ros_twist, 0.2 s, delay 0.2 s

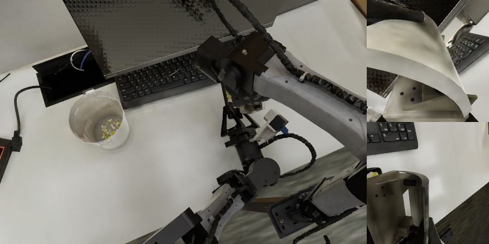R 305 -281 165, 8 -53 -85, -29 -83 49, 4. L 300 -219 97, 99 -10 3, -4 -64 -76, 68. Camera 142 -8 761, 26 -11 -96, -39 -92 0

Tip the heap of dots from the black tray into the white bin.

right_twist: {linear: {x: 0.000, y: 0.001, z: 0.002}, angular: {x: 0.00, y: 0.00, z: 0.00}}
right_gripper: {position: 0.000}
left_twist: {linear: {x: 0.000, y: 0.004, z: 0.000}, angular: {x: 0.00, y: 0.00, z: 0.00}}
left_gripper: {position: 0.062}
